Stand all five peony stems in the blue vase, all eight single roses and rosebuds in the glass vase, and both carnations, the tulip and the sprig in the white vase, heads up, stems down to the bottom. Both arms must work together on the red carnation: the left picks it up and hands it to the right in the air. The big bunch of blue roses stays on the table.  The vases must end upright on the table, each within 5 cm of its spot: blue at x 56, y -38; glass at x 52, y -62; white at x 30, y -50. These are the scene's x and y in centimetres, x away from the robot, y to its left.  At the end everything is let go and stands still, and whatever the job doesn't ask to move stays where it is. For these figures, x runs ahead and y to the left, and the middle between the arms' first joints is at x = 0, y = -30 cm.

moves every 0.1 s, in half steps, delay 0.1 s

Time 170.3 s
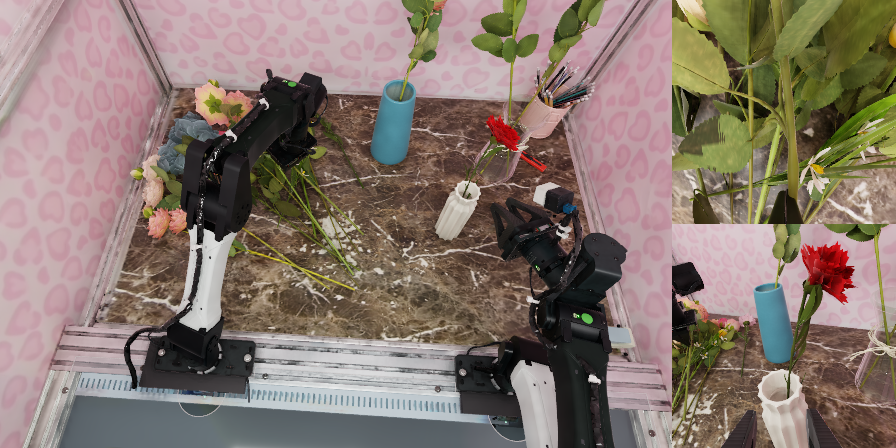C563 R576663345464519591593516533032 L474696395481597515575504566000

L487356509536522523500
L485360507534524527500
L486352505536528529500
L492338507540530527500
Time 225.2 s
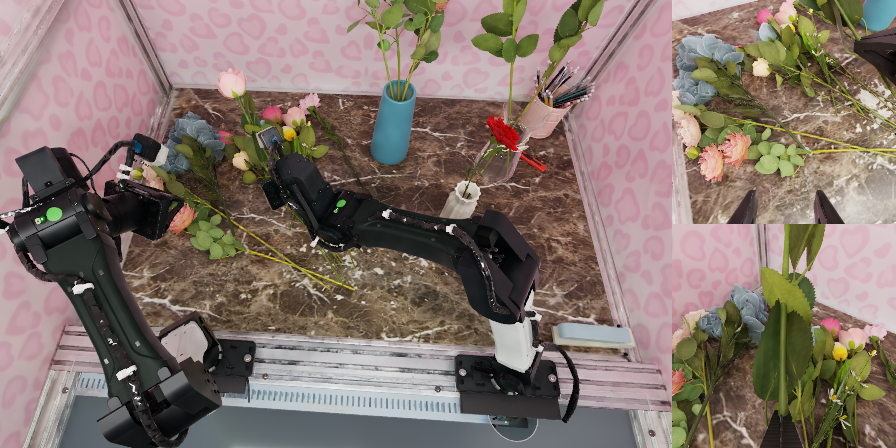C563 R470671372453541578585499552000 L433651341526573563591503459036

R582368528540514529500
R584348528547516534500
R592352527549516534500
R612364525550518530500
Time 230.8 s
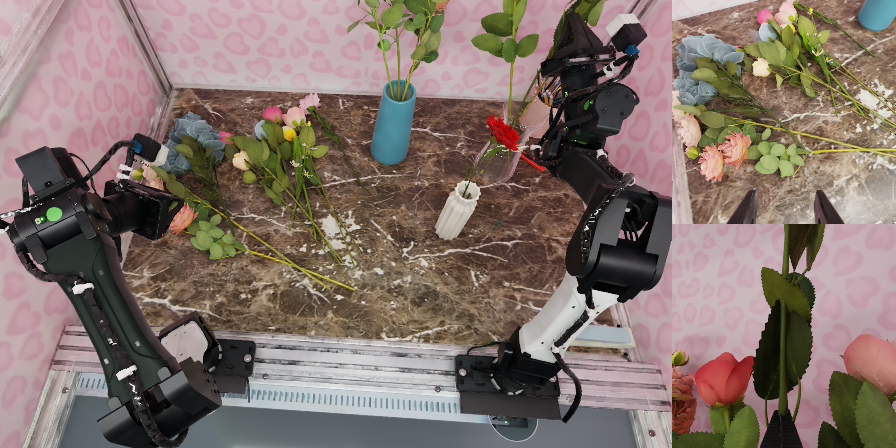C563 R604618413487454588596515522000 L433651341526573563591503459036

R508556501497498508500
R509570507495498508500
R509568507495498508500
R508562505496498506500
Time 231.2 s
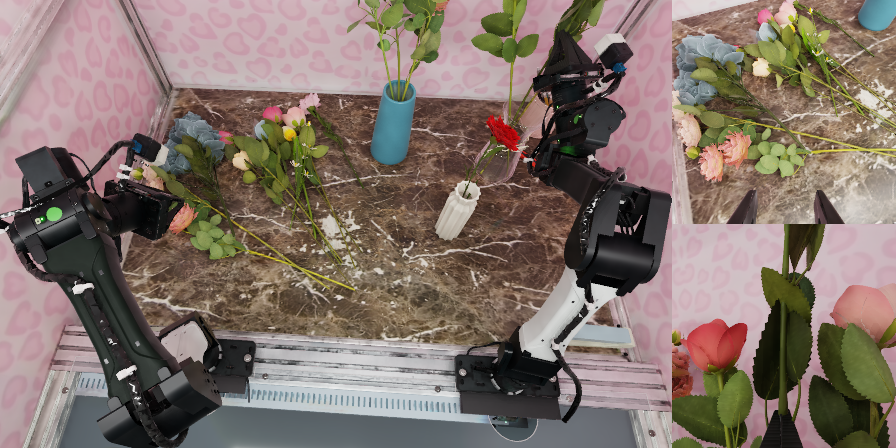C563 R604627414488456589596518522000 L433651341526573563591503459036

R508556505496498506500
R508544501498498506500
R508534499498498506500
R506528500498498506500
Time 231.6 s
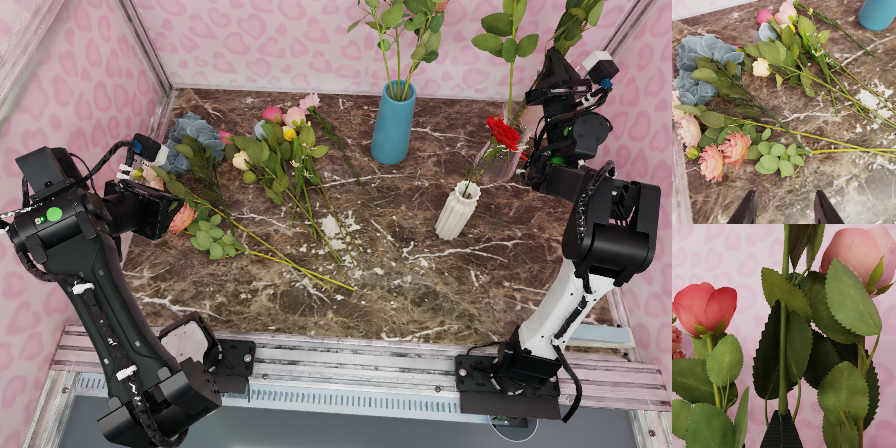C563 R605637415488458590596520522000 L433651341526573563591503459036

R506524502
R506520502
R506520504496498504500
R506522504496498504500
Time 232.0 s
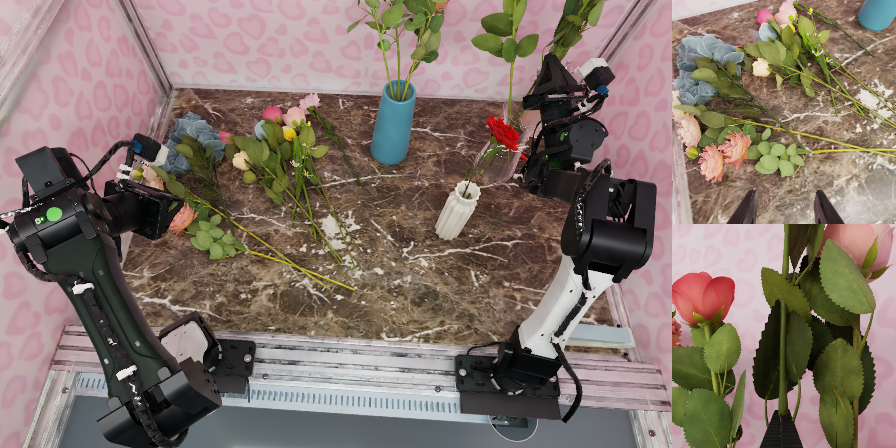C563 R605639415488458590595520522000 L433651341526573563591503459036

R506524504496498506500
R506528504494500506500
R506526504494500506500
R504518504496500504500
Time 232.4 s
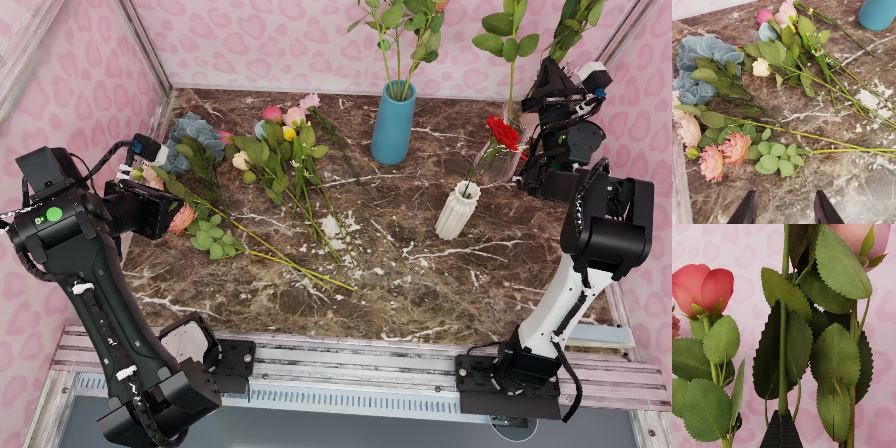C563 R605642415488459590595521522000 L433651341526573563591503459036

R506510504
R506508504
R504506504
R506506502
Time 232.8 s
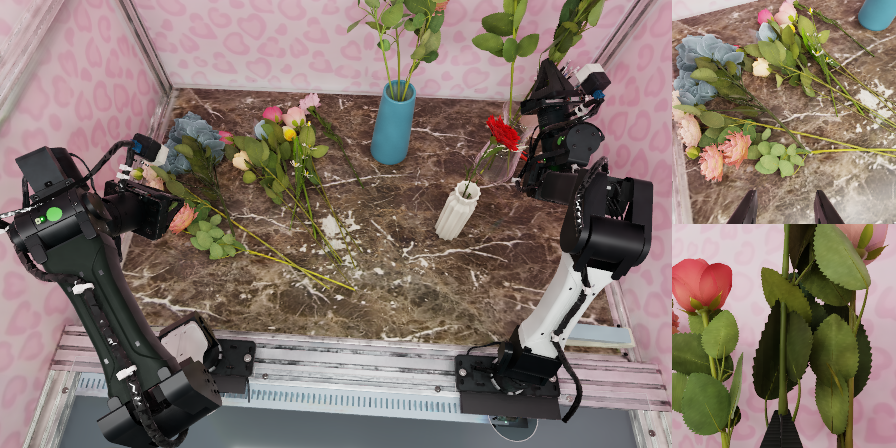C563 R605642415488459590595521522000 L433651341526573563591503459036

R504506502
R504506502
R504504502
R504504502
hold
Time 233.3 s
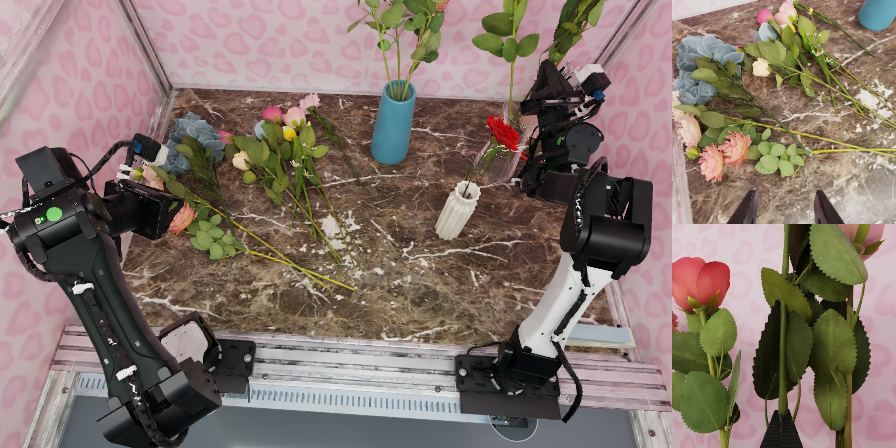C563 R605643415488459591595522522000 L433651341526573563591503459036

hold
hold
hold
R500498500500500500532
R500498500500500500532
